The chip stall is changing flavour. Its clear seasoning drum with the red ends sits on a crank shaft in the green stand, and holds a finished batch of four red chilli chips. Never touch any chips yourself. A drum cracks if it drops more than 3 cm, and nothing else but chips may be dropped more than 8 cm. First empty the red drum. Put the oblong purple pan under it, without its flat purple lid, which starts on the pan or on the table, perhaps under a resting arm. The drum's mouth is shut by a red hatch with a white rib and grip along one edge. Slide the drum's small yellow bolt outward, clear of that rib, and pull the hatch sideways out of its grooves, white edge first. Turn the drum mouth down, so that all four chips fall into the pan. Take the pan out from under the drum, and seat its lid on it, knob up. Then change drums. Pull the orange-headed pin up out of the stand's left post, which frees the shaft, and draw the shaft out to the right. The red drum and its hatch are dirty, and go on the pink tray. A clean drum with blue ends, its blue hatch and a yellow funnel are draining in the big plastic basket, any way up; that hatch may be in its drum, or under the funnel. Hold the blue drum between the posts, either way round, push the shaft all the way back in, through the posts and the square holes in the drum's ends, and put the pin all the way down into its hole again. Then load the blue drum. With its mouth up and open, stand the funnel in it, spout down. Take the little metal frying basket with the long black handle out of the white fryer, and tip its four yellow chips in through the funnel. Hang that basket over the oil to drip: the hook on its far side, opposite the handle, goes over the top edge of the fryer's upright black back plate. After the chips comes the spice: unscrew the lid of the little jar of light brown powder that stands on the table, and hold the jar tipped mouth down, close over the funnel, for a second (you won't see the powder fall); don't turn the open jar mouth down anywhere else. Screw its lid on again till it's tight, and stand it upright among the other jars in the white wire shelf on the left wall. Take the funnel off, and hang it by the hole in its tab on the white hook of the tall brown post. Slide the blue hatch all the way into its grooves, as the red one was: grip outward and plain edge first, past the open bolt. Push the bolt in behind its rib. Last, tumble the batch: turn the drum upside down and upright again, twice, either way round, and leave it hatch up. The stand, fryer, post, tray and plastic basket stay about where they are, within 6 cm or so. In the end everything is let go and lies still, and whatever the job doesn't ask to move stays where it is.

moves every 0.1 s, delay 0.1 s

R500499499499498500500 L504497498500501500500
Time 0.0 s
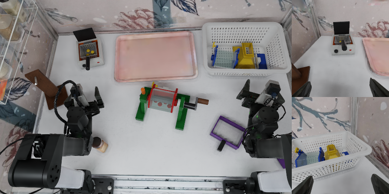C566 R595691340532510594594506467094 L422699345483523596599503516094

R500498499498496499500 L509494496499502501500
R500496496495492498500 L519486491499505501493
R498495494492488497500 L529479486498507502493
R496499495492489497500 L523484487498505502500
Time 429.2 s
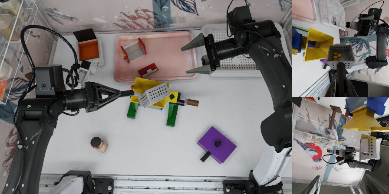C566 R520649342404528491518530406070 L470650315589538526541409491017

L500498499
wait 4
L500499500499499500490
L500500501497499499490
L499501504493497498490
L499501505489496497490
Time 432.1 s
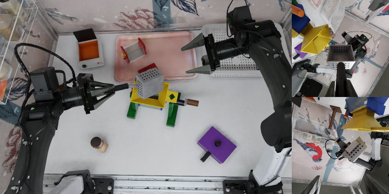C566 R520649342404528491518530406070 L466652321593522530505413549017

L500510499495499499490
L500510499495499499490
L500510498495499499490
L500511498495499499490
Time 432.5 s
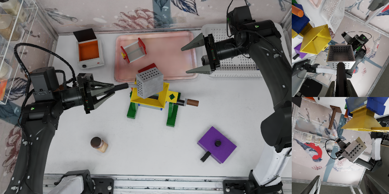C566 R520649342404528491518530406070 L466651321593522531505413548017

L500511498495499499490
L500511498494499499490
L500511499494499499490
L500511499495499499490
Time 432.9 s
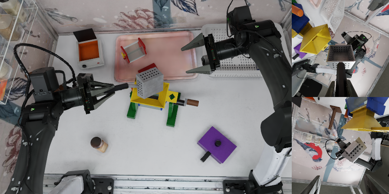C566 R520649342404528491518530406070 L466651321593522531505413549017

L500511499495499500490
L500510498497500501490
L501509498498501502490
L503505497504503506490
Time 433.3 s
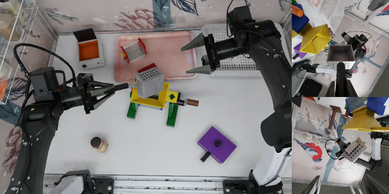C566 R520649342404528491518530406070 L466651321593522531505413548017

L504501497509505509490
L505497497514507512490
L507499497515508515490
L508504496515508517490
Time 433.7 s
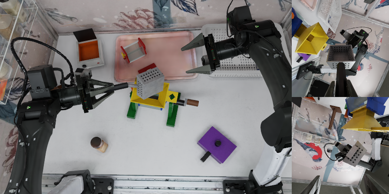C566 R520649342404528491518530406070 L466647320593523529513407534017

L507506495516507518490
L506509494516507518490
L505509495517507518490
L504508494518505517490
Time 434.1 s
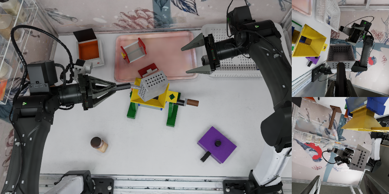C566 R520649342404528491518530406070 L469643317592529527527404511017

L502507494519504516490
L498501494519499514490
L495494493521496513490
L491487495521491512490
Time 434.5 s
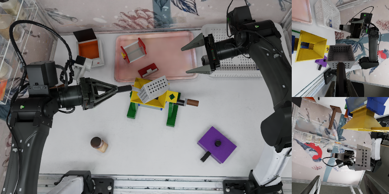C566 R520649342404528491518530406070 L470641315590534529538408489017

L488484499521487510490
L484491512518483510490
L480498525516480511490
L475510541511478512490
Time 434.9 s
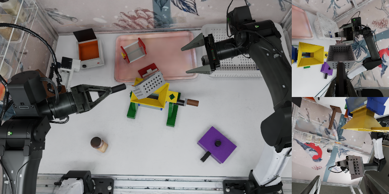C566 R520649342404528491518530406070 L467633311585530543545415471017

L472518552508477514490
L474520549506480512490
L473522550506481514490
L471523550506481515490
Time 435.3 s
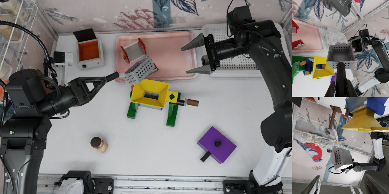C566 R520649342404528491518530406070 L462634321574533559558424470017

L469523551507481516490
L466525552507481516490
L464525552507480517490
L464523550508481517490
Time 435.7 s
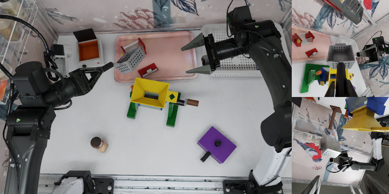C566 R520649342404528491518530406070 L456639332562537569569433474017

L464523550508481517490
L463524549509481518490
L463524548509481518490
L462525547509481518490
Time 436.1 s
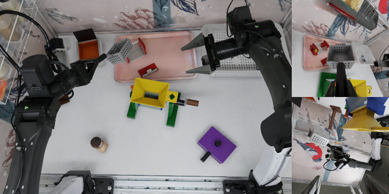C566 R520649342404528491518530406070 L450646344548541577580444480017

L461524547510481518490
L461523546510481518490
L461524544511481518490
L460524542511481519490
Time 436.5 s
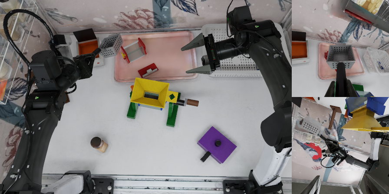C566 R520649342404528491518530406070 L444653354536542583588455485017

L461524540511481519490
L461525538512481519490
L460525536513480519490
L462524531512481518490
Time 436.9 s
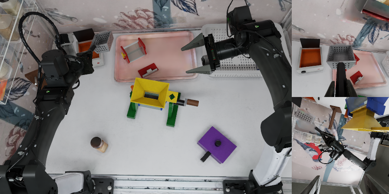C566 R520649342404528491518530406070 L437662365521541589595470492017

L461523528513480519490
L463519523513480518490
L464517519513481517490
L471508513511484513490
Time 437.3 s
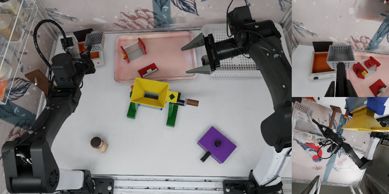C566 R520649342404528491518530406070 L429674373504537593599486502017

L474504511510485511490
L476502510509486510490
L477505509508486509490
L479510507506487508490
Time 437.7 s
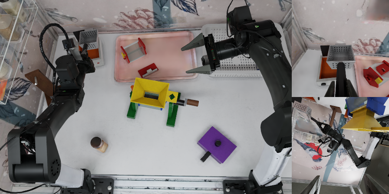C566 R520649342404528491518530406070 L425677377495531595600494507017

L482508503505488506490
L484505503504490505490
L485503504504491504490
L486504507504491503490
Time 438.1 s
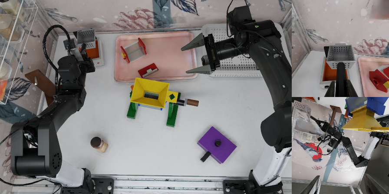C566 R520649342404528491518530406070 L423679379491529595599498510017

L486505507504491503490
L486502507504491502490
L485496507505491502490
L486492507506491502490
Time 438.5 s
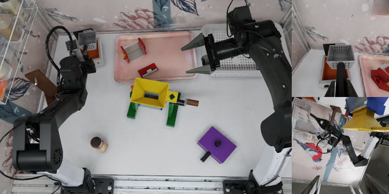C566 R520649342404528491518530406070 L423683380491531595599499510017

L486491506506491502490
L486491505506491502490
L486493504505491502490
L486493504505491502490
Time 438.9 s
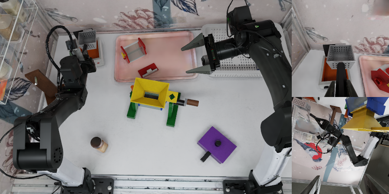C566 R520649342404528491518530406070 L423682380491531595599499510017

L486493504505491502490
L486493504505491502490
L486493504505491502490
L487493503505492502490
L489494502504493502490
L492494500503495501490
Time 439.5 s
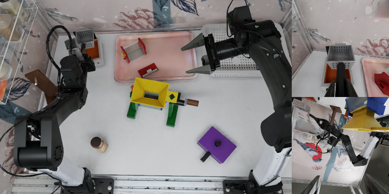C566 R520649342404528491518530406070 L421682381486528595599500514017

L494496500502496501490
L495498500501497501490
L496498500
L496499500
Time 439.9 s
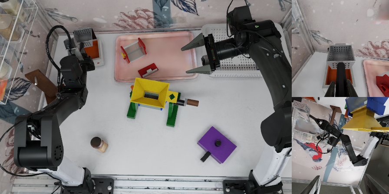C566 R520649342404528491518530406070 L420681381485527595599500516017

L496499500
L496499499
L496499499
L496499499
L496499499
L496499499
L497499500
L498500500
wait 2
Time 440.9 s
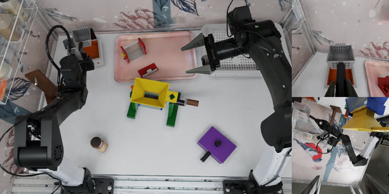C566 R520649342404528491518530406070 L419680381483526595598500518017

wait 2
L500501501
L500501502
L499502505
L498501507
L498502508
